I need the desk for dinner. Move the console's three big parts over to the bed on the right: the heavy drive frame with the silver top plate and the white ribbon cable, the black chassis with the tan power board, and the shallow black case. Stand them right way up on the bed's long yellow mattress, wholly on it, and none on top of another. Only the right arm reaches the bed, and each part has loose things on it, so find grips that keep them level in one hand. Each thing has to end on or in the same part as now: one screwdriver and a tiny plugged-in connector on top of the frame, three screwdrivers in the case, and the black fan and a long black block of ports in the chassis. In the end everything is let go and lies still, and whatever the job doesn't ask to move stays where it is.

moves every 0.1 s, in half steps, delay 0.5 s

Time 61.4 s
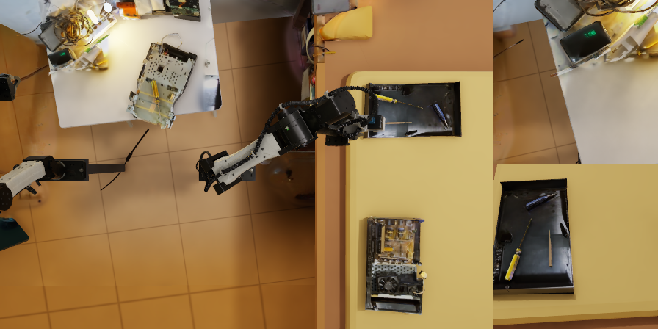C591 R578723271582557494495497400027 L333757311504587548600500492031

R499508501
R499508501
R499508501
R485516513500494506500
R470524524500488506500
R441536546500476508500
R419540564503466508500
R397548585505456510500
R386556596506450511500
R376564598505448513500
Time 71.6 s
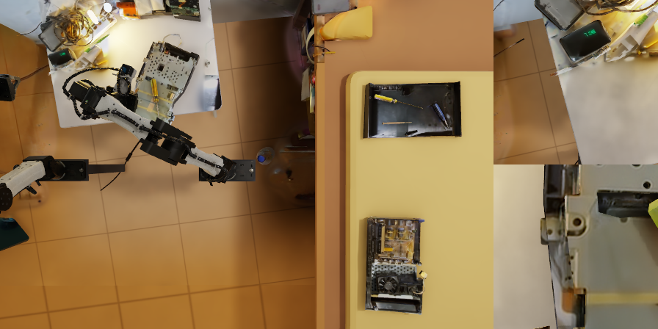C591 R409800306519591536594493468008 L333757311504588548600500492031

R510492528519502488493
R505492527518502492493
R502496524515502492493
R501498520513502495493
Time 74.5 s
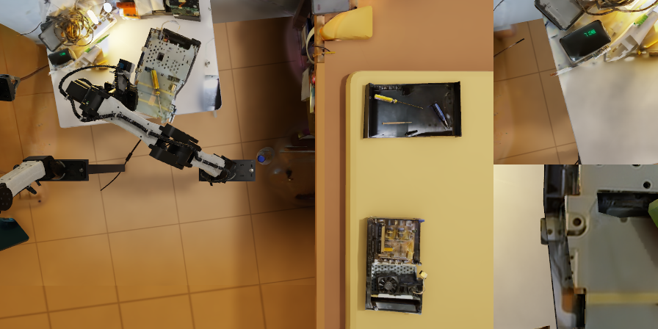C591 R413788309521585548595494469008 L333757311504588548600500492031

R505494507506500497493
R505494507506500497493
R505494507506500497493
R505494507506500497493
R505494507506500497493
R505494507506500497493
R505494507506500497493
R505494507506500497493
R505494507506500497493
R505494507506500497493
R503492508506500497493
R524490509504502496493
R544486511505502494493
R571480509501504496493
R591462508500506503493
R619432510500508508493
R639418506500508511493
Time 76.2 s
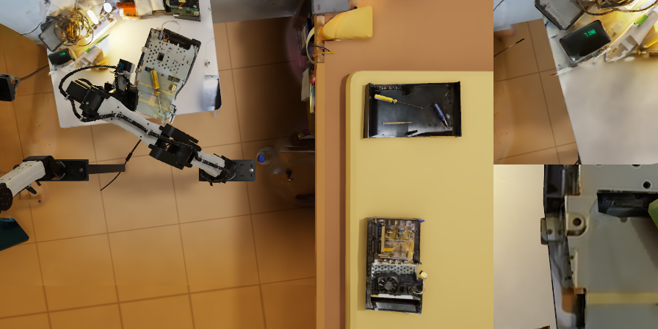C591 R413788309521585548595494469008 L333757311504588548600500492031

R653418505500510511493
R659428505499510510493
R657436507500510511493
R653440508500508511493
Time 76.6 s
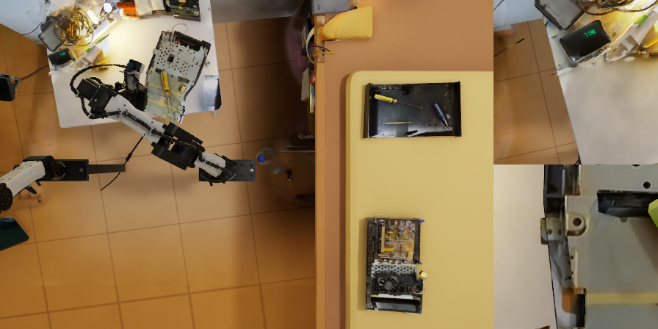C591 R423791310526586544594488467008 L333757311504588548600500492031

R646430518508506515493
R640416531519506518493
R642410541526506516493
R643406551533506514493
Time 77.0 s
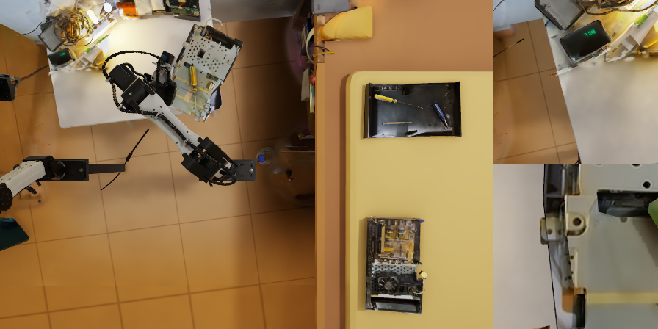C591 R448779313526587543591493458008 L333757311504588548600500492031

R649404557537506510493
R654394566546508507493
R658380562554510501493
R669372559559514495493
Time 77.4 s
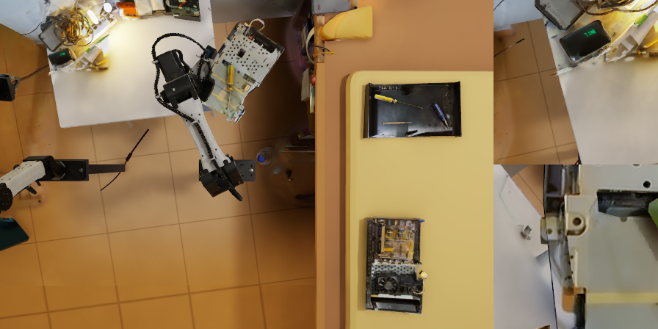C591 R478771314529588538584495447008 L333757311504588548600500492031

R676374546559518489493
R687378537559522484493
R689384520557526479493
R691386505557528474493
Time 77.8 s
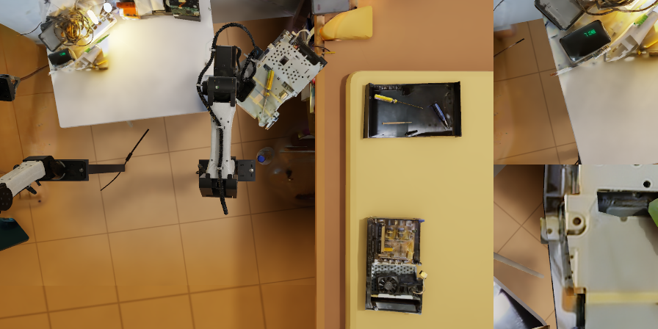C591 R507767311534589529574494433008 L333757311504588548600500492031

R691386486557530468493
R693384471555532461493
R697382458553534454493
R703378451552534447493
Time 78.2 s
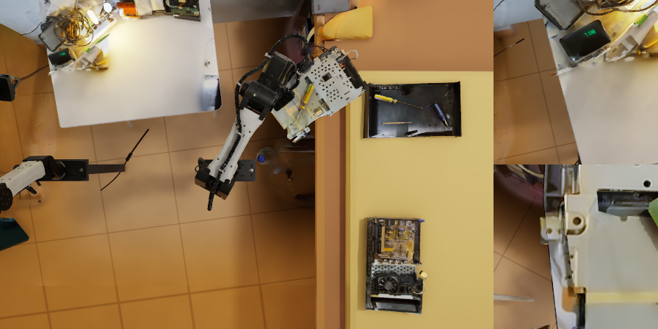C591 R536760302541588523557495418008 L333757311504588548600500492031

R713380455547530440493
R725380457544528435493
R735384475541518429493
R743388485537512425493
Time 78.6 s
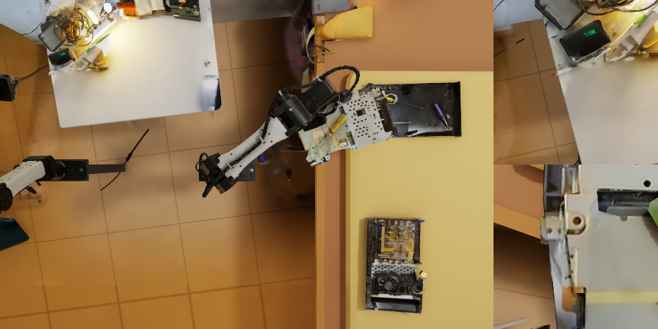C591 R559760284545589510531495405008 L333757311504588548600500492031

R745394503534500422493
R745396515532494421493
R735402526531488422493
R723404532530486424493
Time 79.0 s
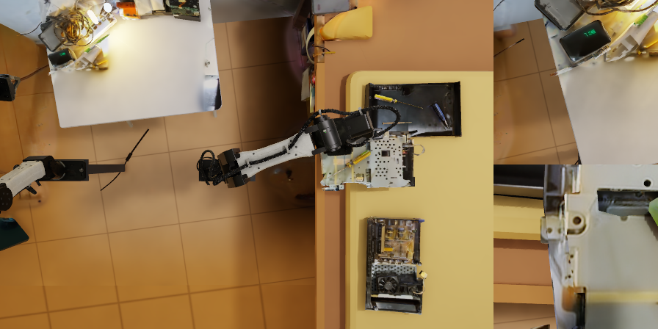C591 R577760266546589498506495400008 L333757311504588548600500492031

R707398539530484424493
R695390539530484424493
R666398542530484427493
R636410541529484434493
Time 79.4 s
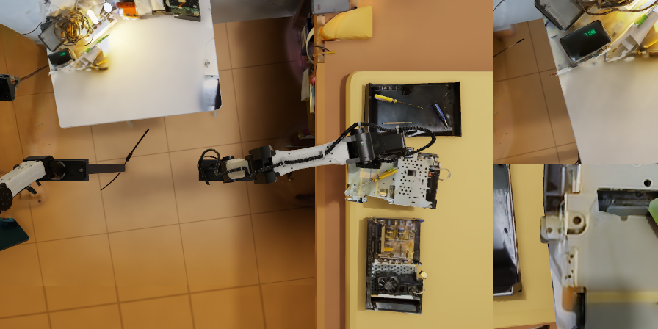C591 R605768255547588491492494401007 L333757311504588548600500492031

R603406541529486437493
R596400540527486435493
R594404540529486437493
R591392540529486437493
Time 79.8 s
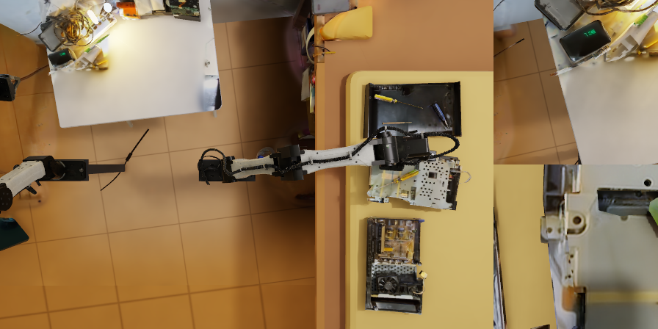C591 R625777254550586492491496401007 L333757311504588548600500492031

R581402542529486445493
R571424544531486455493
R561450549533486465493
R551474550534486475493
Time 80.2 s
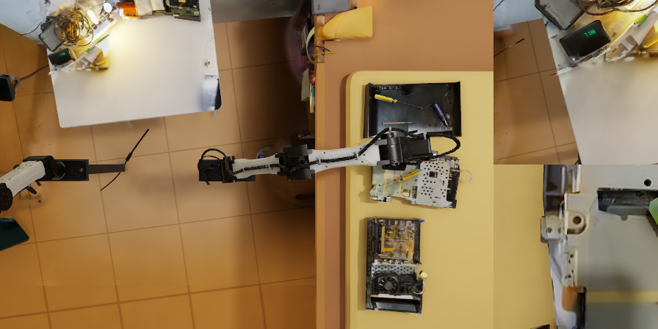C591 R628785254548587492491495400007 L333757311504588548600500492031

R542494552536486482493
R532512554536486490493
R528522556538486494525
R523530557537488499525
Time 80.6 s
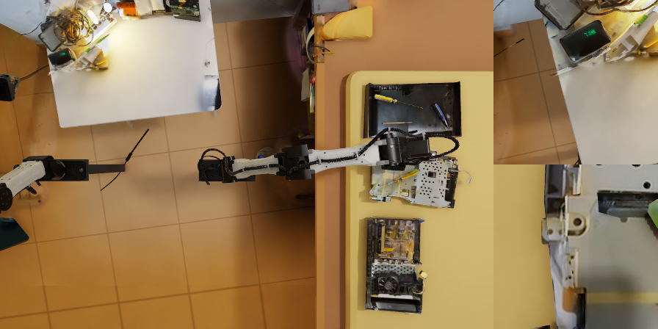C591 R628786254548587492491496400007 L333757311504588548600500492031

R519534559538488500519
R516538559537488501500
R515514560538486494500
R517486562538486486500
R503440565536486473500
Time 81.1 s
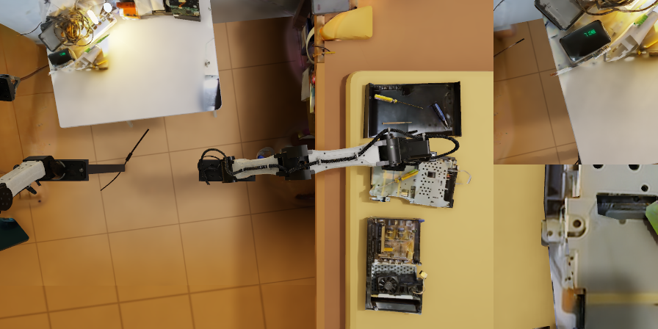C591 R628785254549587492491496400022 L333757311504588548600500492031

R493394567535484462500
R449362561532484451500
R413346556529484445500
R376358551525484447500
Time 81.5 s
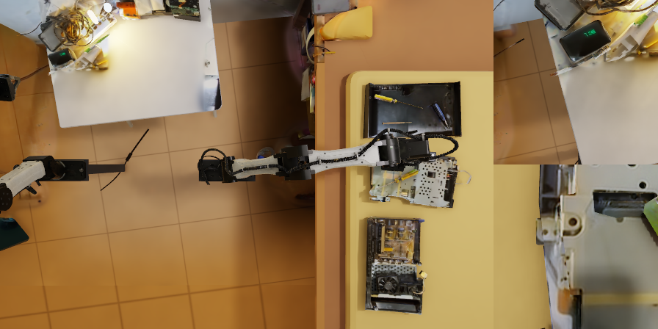C591 R628786254549587491491495401031 L333757311504588548600500492031

R375368553523482448500
R376390551522482452500
R377406550520480458500
R394420549520480464500
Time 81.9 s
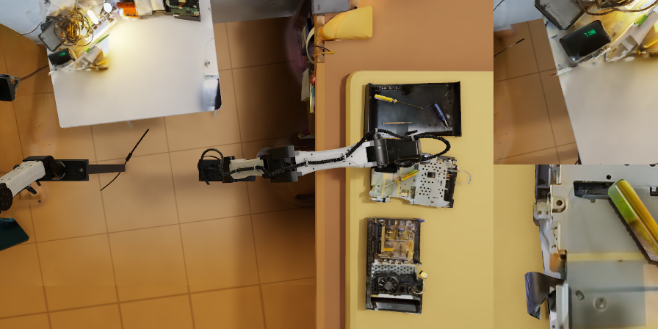C591 R618776252556582488489493401031 L333757311504588548600500492031

R408428549520480467500
R438452546519480477500
R458480545518480487500
R491506551520478496500
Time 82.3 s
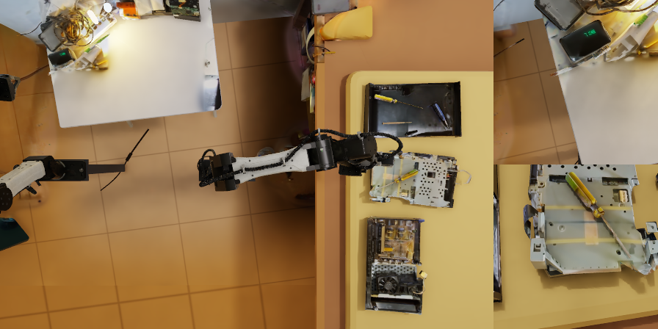C591 R593756249571568484486491401031 L333757311504588548600500492031

R511522559520474502500
R524526566523472505500
R525524570524470503500
R527522571527470503500
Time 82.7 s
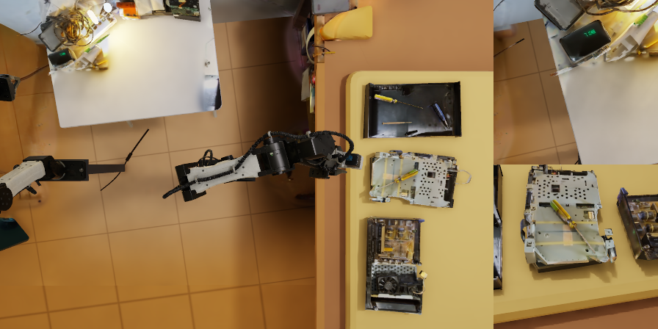C591 R571738246584550478481489402031 L333757311504588548600500492031

R527522574527468503500
R527520571526468502500
R524516568527470500500
R519506562525472499500
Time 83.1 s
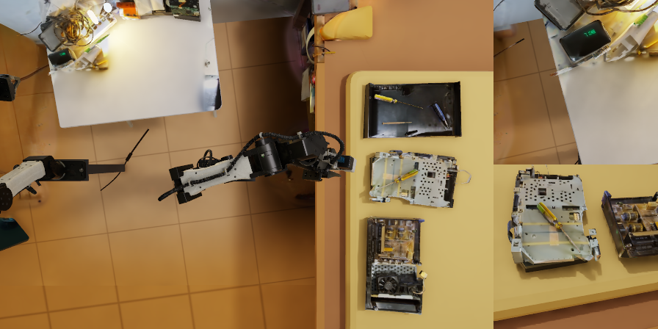C591 R568737244584548474478486403031 L333757311504588548600500492031

R512498555524474498500
R509498546520478499500
R503500538516480501500
R501502531511484502500
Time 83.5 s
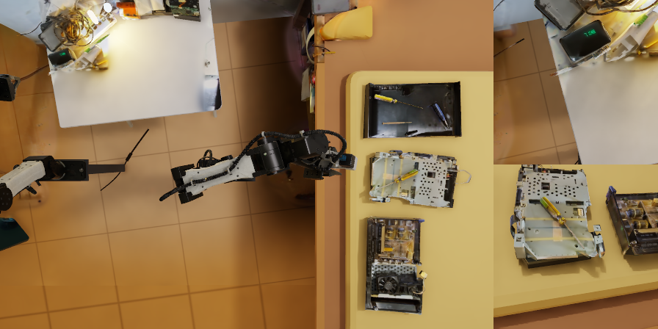C591 R569739245583550475480486403031 L333757311504588548600500492031

R500502524509486503500
R499500518504490501500
R499500510503494500500
R499498504
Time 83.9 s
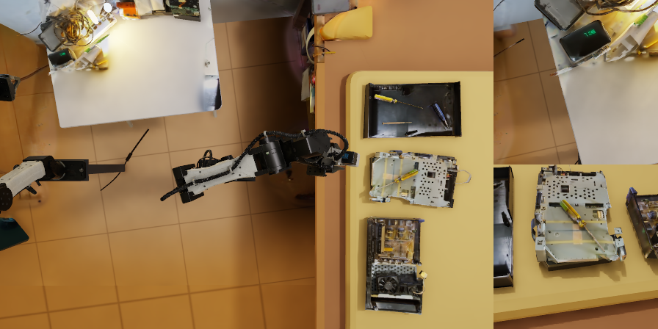C591 R571740249585550483484492402031 L333757311504588548600500492031

hold
hold
hold
hold
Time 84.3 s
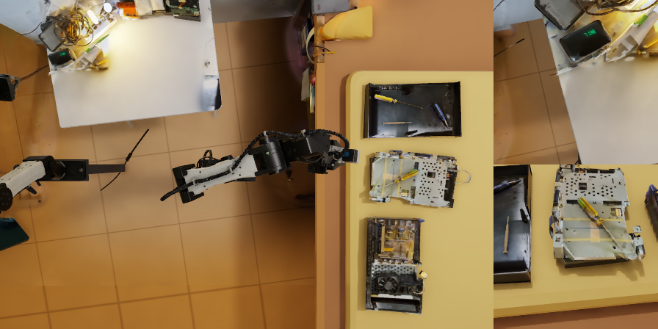C591 R571740253585551490490497401031 L333757311504588548600500492031

hold
hold
hold
hold
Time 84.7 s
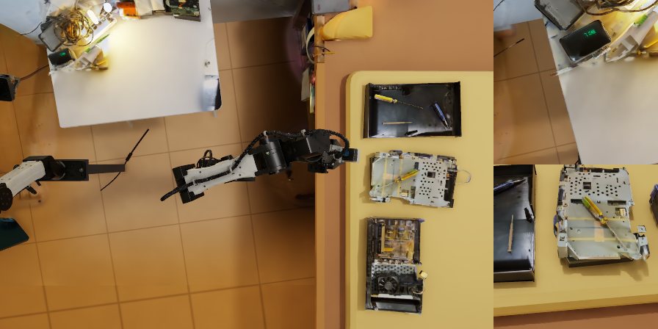C591 R571740253585552492492498400031 L333757311504588548600500492031

hold
hold
hold
hold
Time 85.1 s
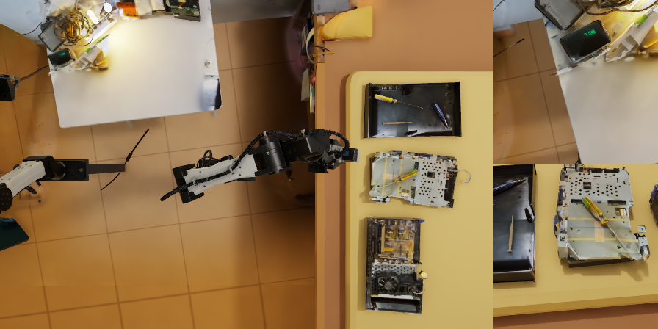C591 R571740253585552492492498400031 L333757311504588548600500492031

hold
hold
hold
hold
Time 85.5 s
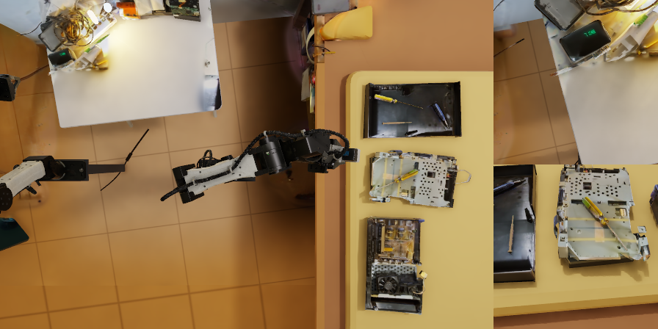C591 R571740253585552492492498400031 L333757311504588548600500492031

done
